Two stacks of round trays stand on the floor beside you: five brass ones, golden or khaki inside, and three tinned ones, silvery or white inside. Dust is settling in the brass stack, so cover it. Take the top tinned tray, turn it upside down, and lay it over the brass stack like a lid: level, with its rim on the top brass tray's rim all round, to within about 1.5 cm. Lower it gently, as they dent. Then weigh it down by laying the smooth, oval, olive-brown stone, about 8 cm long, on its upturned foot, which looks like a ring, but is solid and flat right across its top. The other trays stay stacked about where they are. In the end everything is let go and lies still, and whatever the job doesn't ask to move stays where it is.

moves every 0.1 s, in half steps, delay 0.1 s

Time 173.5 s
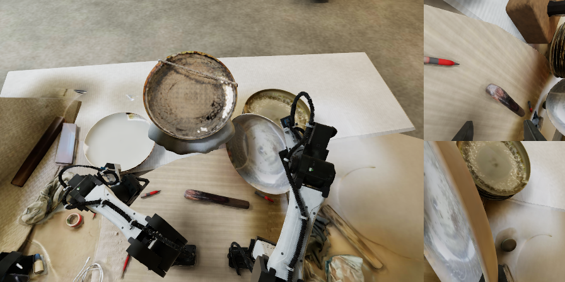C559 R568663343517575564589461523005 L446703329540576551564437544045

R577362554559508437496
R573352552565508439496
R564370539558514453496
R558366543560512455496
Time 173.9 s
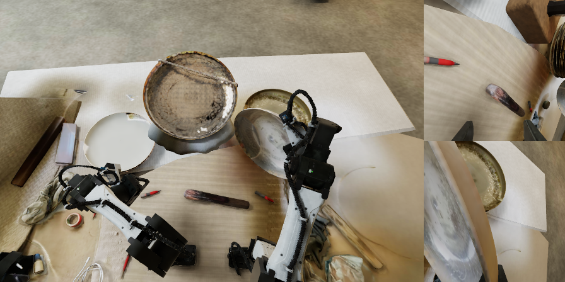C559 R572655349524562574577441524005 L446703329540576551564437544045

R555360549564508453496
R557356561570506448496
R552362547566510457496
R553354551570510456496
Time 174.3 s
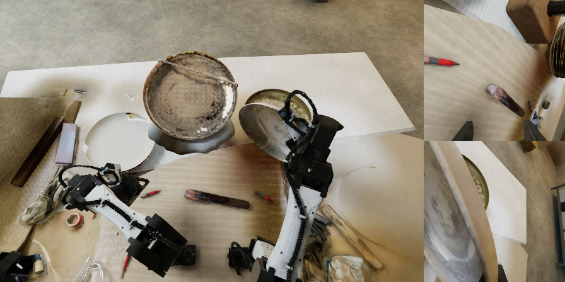C559 R575651357527549583565427522005 L446703329540576551564437544045

R548358536564512465496
R551362550568510461496
R555368563570510456496
R558374575574508450496
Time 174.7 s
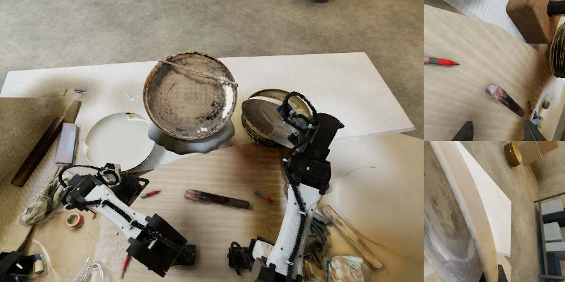C559 R576647363526537589556419517005 L446703329540576551564437544045

R555376557568512459496
R553366551574512456496
R545356526570514462496
R541350510569516469496
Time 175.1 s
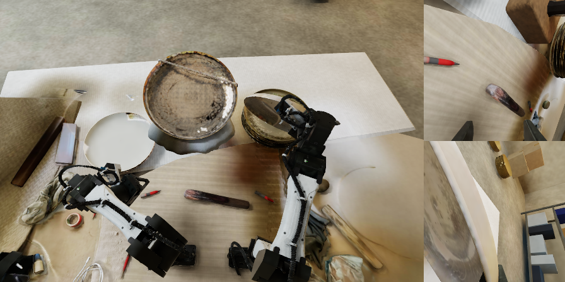C559 R579651373525529592546412515005 L446703329540576551564437544045

R540350496563518477496
R538356490557520481496
R540370506563518471496
R543380526570514460496
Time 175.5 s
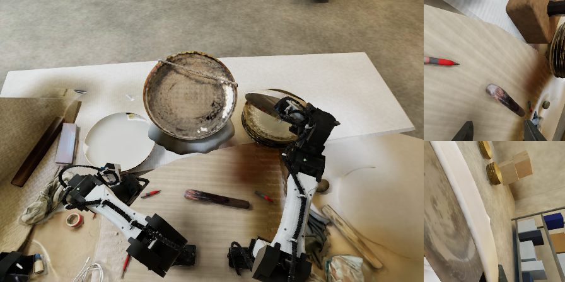C559 R579648375524521595541409510005 L446703329540576551564437544045

R544392538578512452496
R544398540579510448496
R537396528583512446496
R533384516589512441496
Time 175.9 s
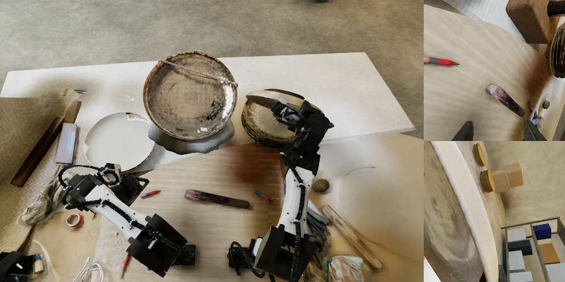C559 R580656384520513597530405506005 L446703329540576551564437544045

R526380507593512439496
R524382499595512439496
R521382489591512443496
R521392481587514448496
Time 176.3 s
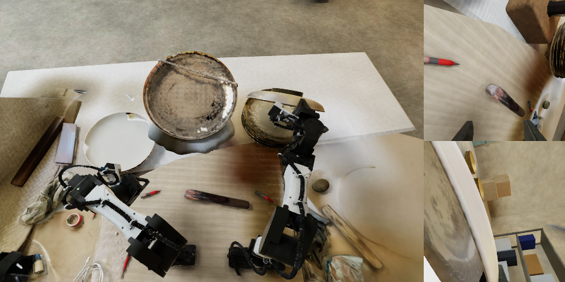C559 R580661391515500599516401498005 L446703329540576551564437544045

R521396473582516454496
R522390463578518460496
R524378455574520466496
R525358449573522472496
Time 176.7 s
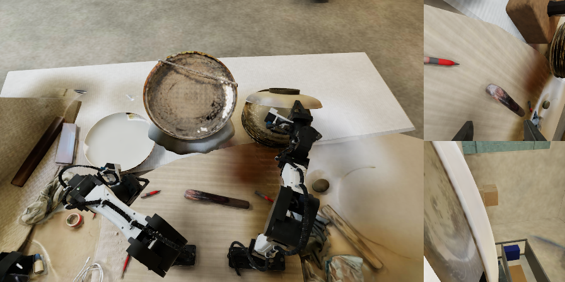C559 R579670395508490599504401489005 L446703329540576551564437544045

R527344445571524476496
R531344444567524481496
R533356444563524485496
R535366446557526487496
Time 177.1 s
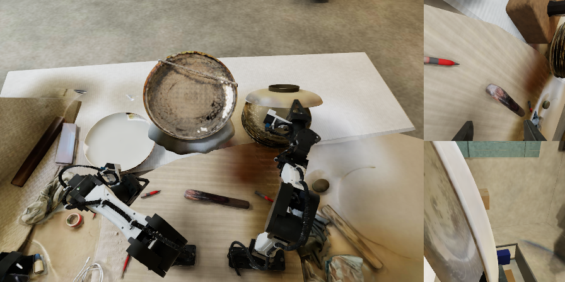C559 R577666395505483598499401483005 L446703329540576551564437544045

R535374448557526487496
R536382450557526487496
R536388450559526485496
R534394452559526483496
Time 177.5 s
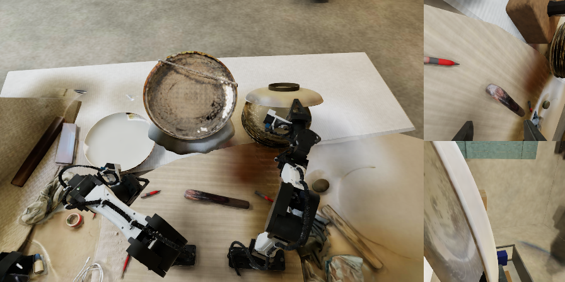C559 R577666395504481598498402481005 L446703329540576551564437544045

R534400452557526483496
R534396450555526485496
R535388448555526487496
R535380446556526489496
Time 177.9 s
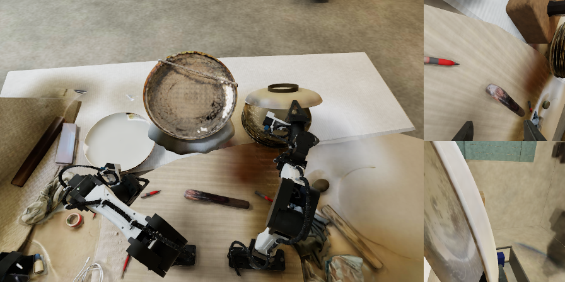C559 R577668396503480598495402480005 L446703329540576551564437544045

R537376446558526489496
R537378446556526491496
R537380448556526491496
R539382448554526491496
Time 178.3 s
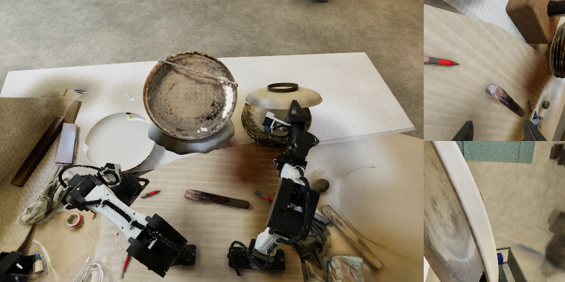C559 R576668395502479598494402479005 L446703329540576551564437544045

R539382448554528491496
R539384448554528491496
R539384448554528491496
R540384466552532495496
R541384482550536499496
R542394496548540502496
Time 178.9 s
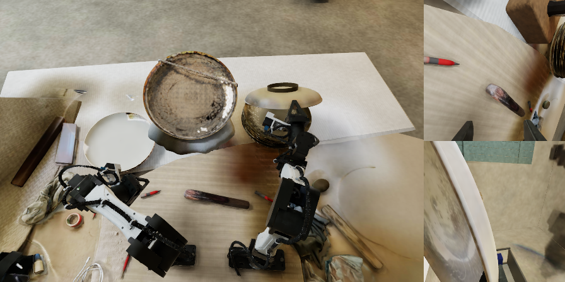C559 R576668396502479598494402479005 L446703329540576551564437544045

R548396506548546504496
R546386496554544501496
R547378482560544499496
R550366467562542497496
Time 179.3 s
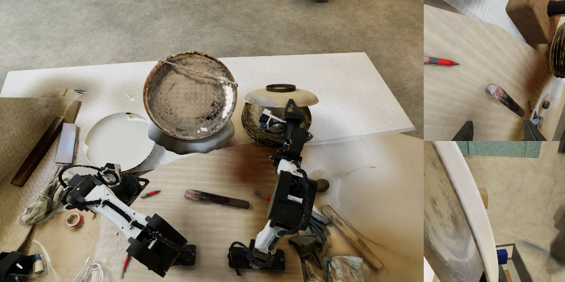C559 R576674402507483598496402483005 L446703329540576551564437544045

R552352459566538495496
R548338454568536493496
R544330452570532492496
R542328452570532492496
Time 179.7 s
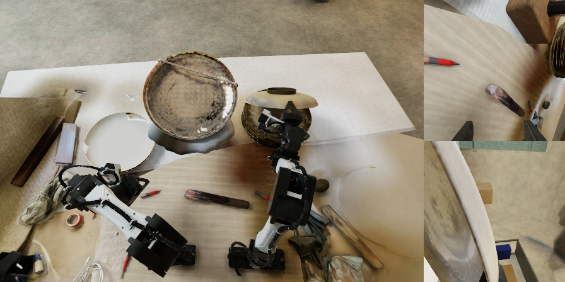C559 R577678403512486598496401486005 L446703329540576551564437544045

R540330452570530492496
R540332452568530493496
R540332452568530493496
R540334452568530493496
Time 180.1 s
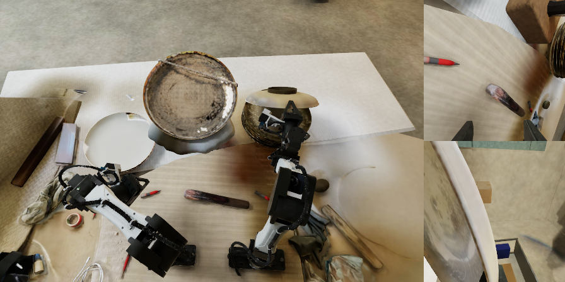C559 R577677403512485598495401485005 L446703329540576551564437544045

R540334452568530493496
R540334452568530493496
R538334452568528493496
R540334452568530493496
R500500500500500500496
R500500500500500500496
hold
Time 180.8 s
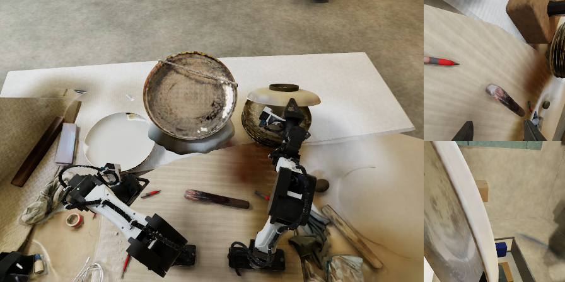C559 R577676404512485598495401485005 L446703329540576551564437544045

R512474491512508499496
R515460489518512499496
R515462489518512499496
R515462489518512499496
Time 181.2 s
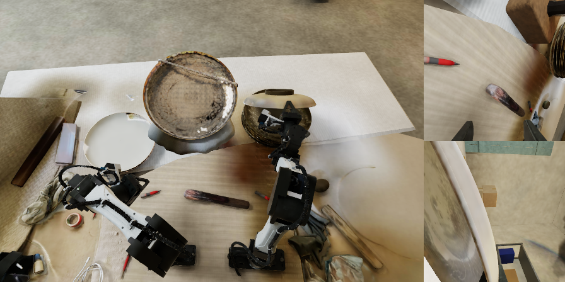C559 R576679404509490599496401490005 L446703329540576551564437544045

R527462485524518499496
R539460480530524498496
R545454474538528498496
R550448467544530498496
R550448463544530500496
R548446462542532502496
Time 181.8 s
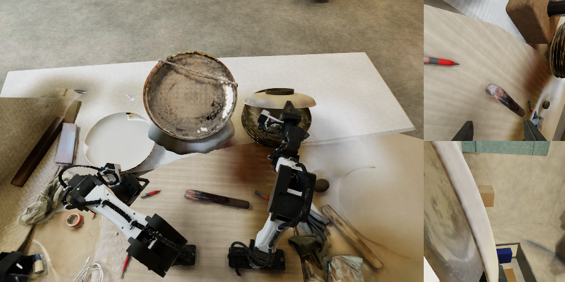C559 R576680405509486599495401487005 L446703329540576551564437544045

R544450462532528502496
R542456464524526505496
R540480468514524505496
R539508472506520508496
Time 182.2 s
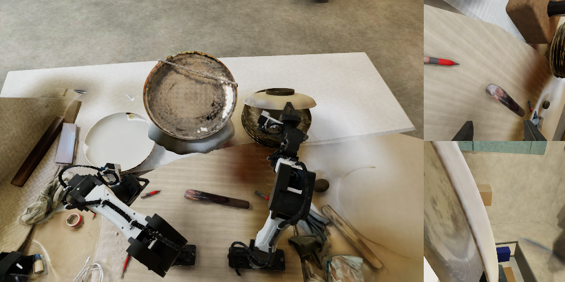C559 R577681405510485598495401485005 L446703329540576551564437544045

R539538472495520510514
R541566474481518513508
R541568476481520513505
R537578472477516515510
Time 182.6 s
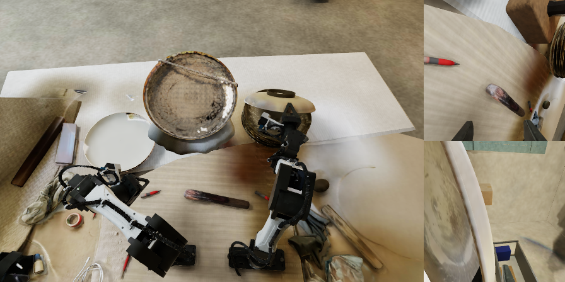C559 R578684403510486599495401487013 L446703329540576551564437544045

R532584468475514515512
R532598468471512515520
R533600472471512515513
R531592474475514513507
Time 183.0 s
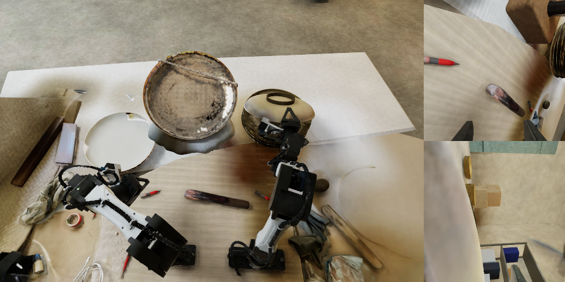C559 R578691401509494599498400494037 L446703329540576551564437544045

R531586476477514513500
R531582478479516511500
R517564485486508507508
R503548488492502504508
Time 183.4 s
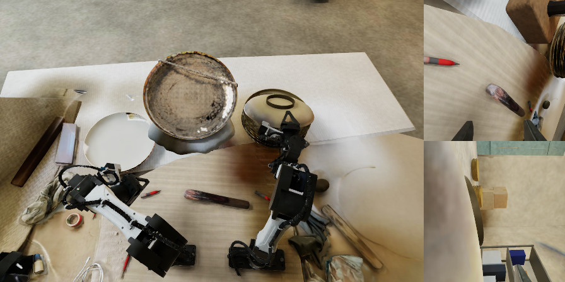C559 R577694400507497600499400497040 L446703329540576551564437544045

R505546490494504504500
R511546489492508504500
R519548489492512504500
R523550489490514504500
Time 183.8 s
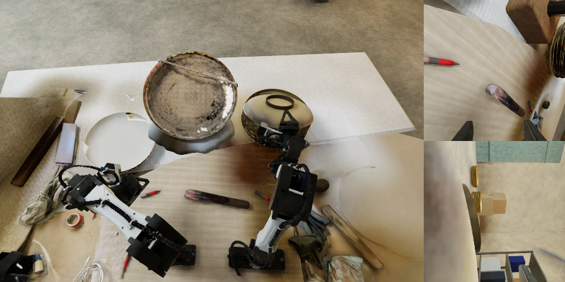C559 R575693400502496600498400496045 L446703329540576551564437544045

R523550489490516506500
R523550489490516506500
R525552489490516506500
R527550487490516506500
R527550489490516506500
R525550489490516506500
R525550489490516506500
R525552489490516506500
R525550489490516506500
R525552489490516506500
R525550489490516506500
R525550489490516506500
R525550489490518506500
R525550489490518506500
R527550489490518506500
R529550487490518506500
R529550487490518506500
R527550489490518506500
R527550489490518506500
R527552489490518506500
R529552487490518506500
R535556486490522504500
R543562486490524504500
R547580484488528503500
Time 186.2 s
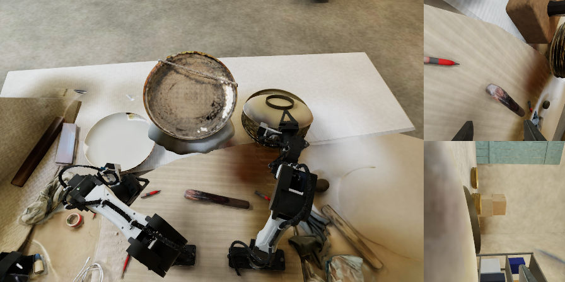C559 R575693400501496600498400496046 L446703329540576551564437544045

R551596483484530501500
R551608479482532501500
R553606477482532501500
R553598475484532501500
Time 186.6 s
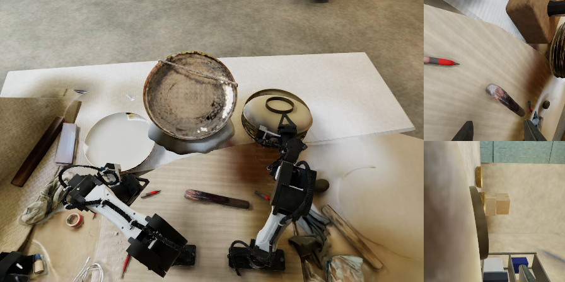C559 R575700400502499600498400499046 L446703329540576551564437544045

R551594477484530503500
R547586478484528503500
R547582478486528503500
R545580474482526505508
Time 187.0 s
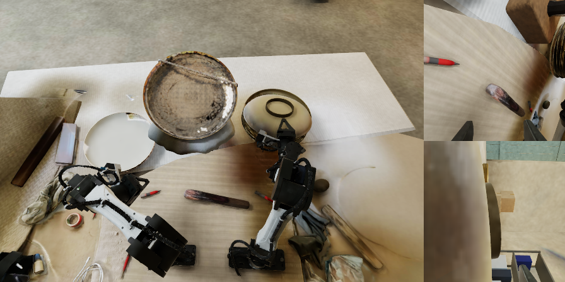C559 R576708400504503600497400503046 L446703329540576551564437544045

R541584470476526505508
R536588466476524505513
R534598464472522507509
R530602456468522510512
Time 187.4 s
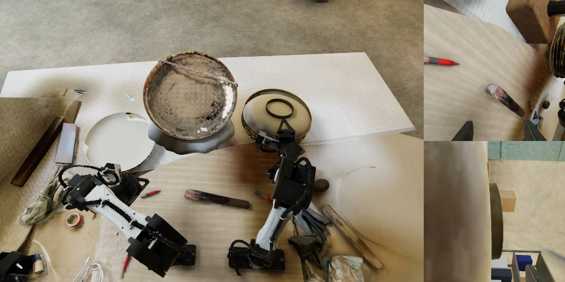C559 R577709399504503600497400503059 L446703329540576551564437544045

R528608451465520512508
R529604434463520512514
R526608421457520512510
R525606407449520515515
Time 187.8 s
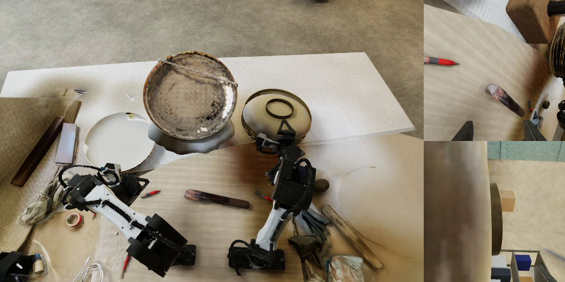C559 R576709396505504600496400504076 L446703329540576551564437544045

R523602401445520515510
R521596397441518513505
R519594393439518513500
R515598399439522521500
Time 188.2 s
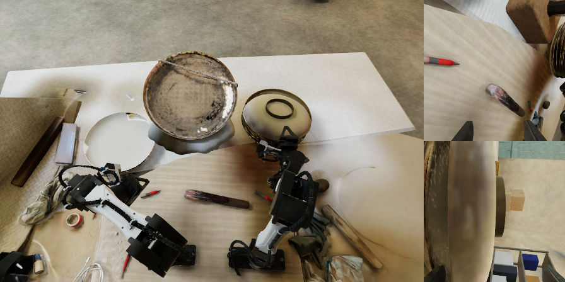C559 R577708385506515599497401515087 L446703329540576551564437544045

R511608401439526527500
R510624411440534539500
R516630427446534535500
R521628431448542541500
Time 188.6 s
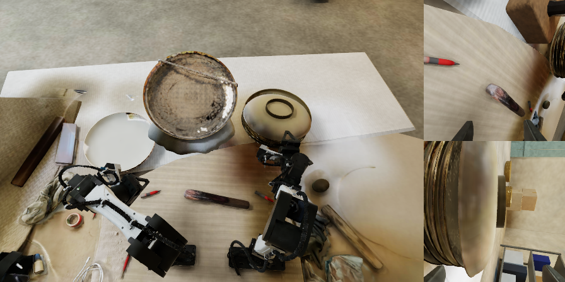C559 R575707378506525597504403525087 L446703329540576551564437544045

R525618435450548543500
R529604434452554546500
R527592441456556546500
R529588446456558548500
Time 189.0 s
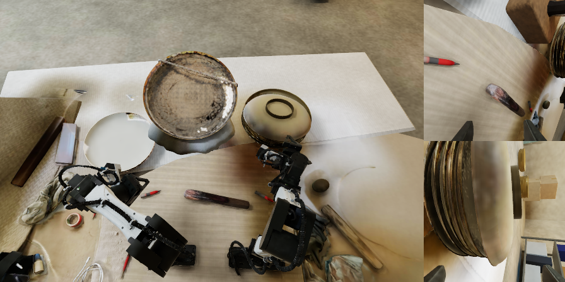C559 R575711375511535593521407532087 L446703329540576551564437544045

R532584450456558546500
R531582448456558546500
R529590444454558546500
R525600441452558546500
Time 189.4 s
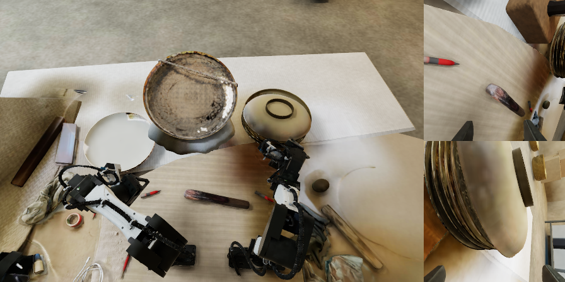C559 R576712374516545588544417534087 L446703329540576551564437544045

R523606441448558545500
R523612441446556543500
R523610441446556543500
R523612437446556543500
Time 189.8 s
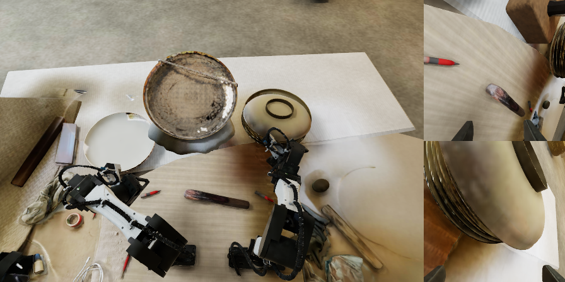C559 R577714374518556581565431533087 L446703329540576551564437544045

R519608435446556543500
R515602437446554543500
R513600437446552543500
R509600435446550545500
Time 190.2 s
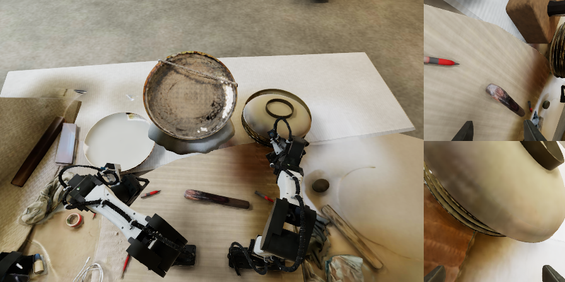C559 R577716375517567573583450527087 L446703329540576551564437544045

R513602431446552545500
R516600429446552545500
R511598431446550545500
R509594431446550545500
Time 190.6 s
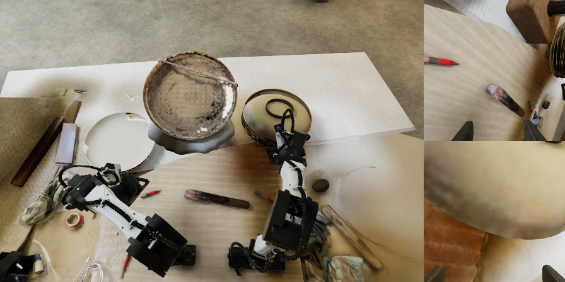C559 R578719375512576564594471517087 L446703329540576551564437544045

R508592429446546543500
R506590430448544539500
R499576440458534534500
R490562454467526530500
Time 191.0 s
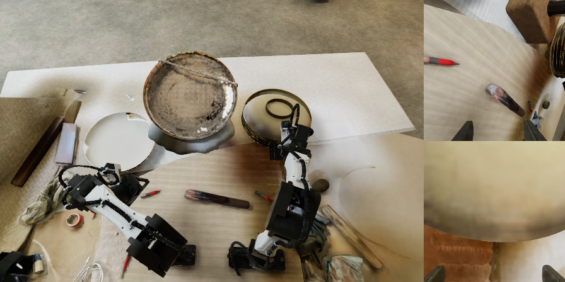C559 R578721376505582556600492503087 L446703329540576551564437544045

R492558454471518521500
R499564450469516514500
R505572444466514510500
R507574442464514506500
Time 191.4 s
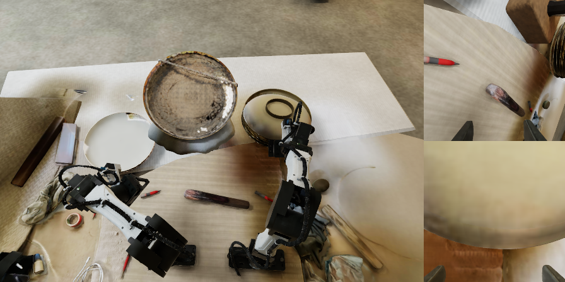C559 R576719378500581559600500501087 L446703329540576551564437544045

R509574441464514504500
R511576441464514504500
R511574441464514504500
R511576441464514504500
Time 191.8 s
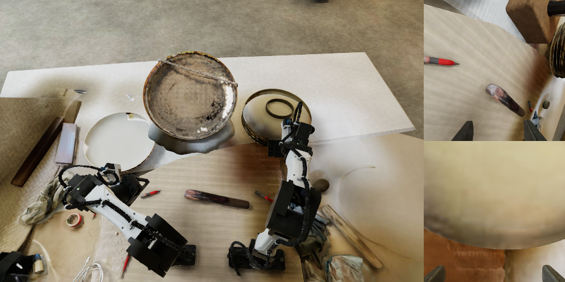C559 R575719378499581559600500501087 L446703329540576551564437544045

R511576441464514502500
R511574441464514502500
R513574441464512502500
R513574441464512502500
R511576441464512502500
R513576441464512502500
R513576439462512502500
R513576439464512502500
R513574441464512502500
R513574441464512502500
R513574441464512502500
R513574441464512502500
R513574441464512502500
R513568443466512502500
R511554449472512499500
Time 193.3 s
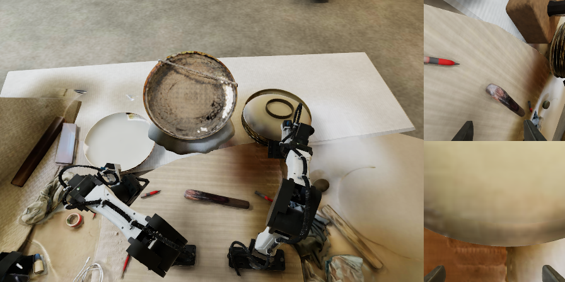C559 R575722376498584555600503500088 L446703329540576551564437544045

R508538460478508497500
R504530466482508497500
R504530468484506497500
R504528470484506497500
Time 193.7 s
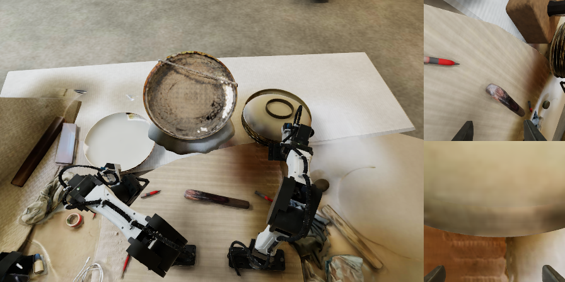C559 R576725374498586551600503498088 L446703329540576551564437544045

R502528470486506497500
R502528470486506497500
R501524478476506495500
R497518488468506492500
R496506502458508492500
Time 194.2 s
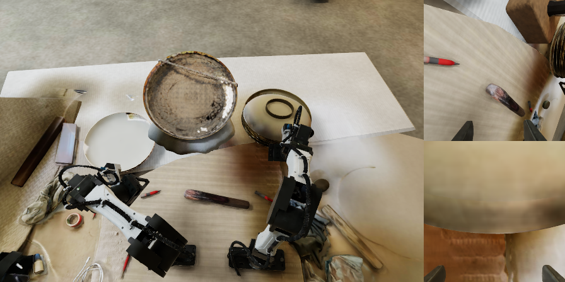C559 R577726373499588548600503497088 L446703329540576551564437544045

R494492508454510492500
R492492498454510492500
R493502480454512494500
R495512476464510496500
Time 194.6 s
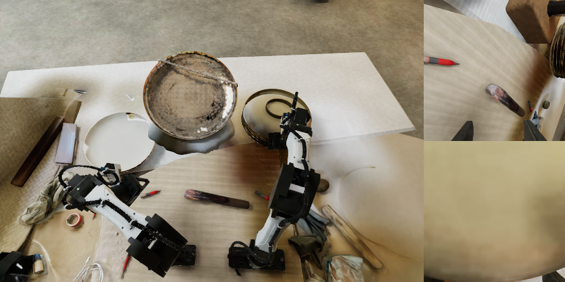C559 R577722382502593537600500494088 L446703329540576551564437544045

R499512488476506495500
R502538502488504493500
R505562518498502490500
R505564522499502490500
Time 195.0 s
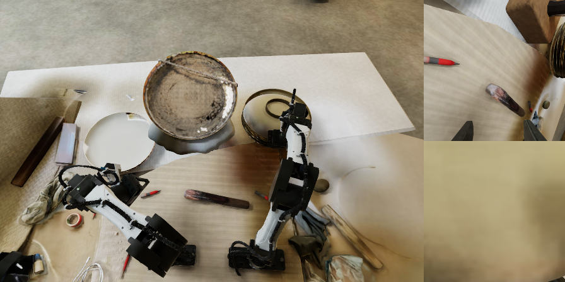C559 R577723382502595530600501492088 L446703329540576551564437544045

R510544534505504488500
R516512549511504487500
R514500543509504488500
R512500535503504490500
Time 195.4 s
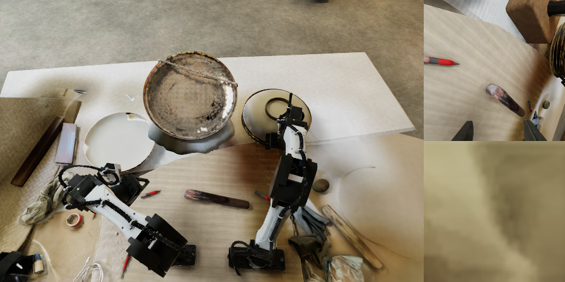C559 R576730383501596528600501493088 L446703329540576551564437544045

R512496537505504488500
R514492543511504487500
R514492545513504487500
R514492547515504487500
